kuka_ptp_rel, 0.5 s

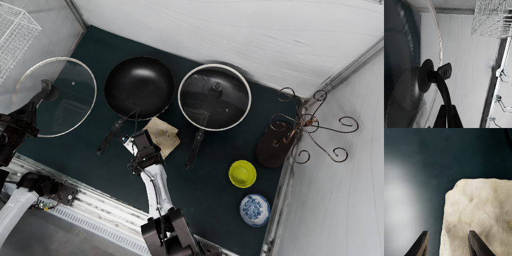R joints 45 104 63 -22 -13 -27, 267 16 63, 17 46 -87, 97 -25 5, 47. L joints 7 23 32 -17 -3 -93, 247 346 294, 97 18 -16, 15 7 99, 5. Camera 174 -233 939, 28 11 -95, 36 -93 0

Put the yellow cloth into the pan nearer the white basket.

R: PTP_REL {A1 0.01, A2 0.50, A3 -2.17, A4 2.62, A5 0.01, A6 0.00}
R: GRIP(46.1)
L: PTP_REL {A1 0.58, A2 -0.10, A3 -0.21, A4 0.24, A5 0.67, A6 -0.20}
L: GRIP(0.0)
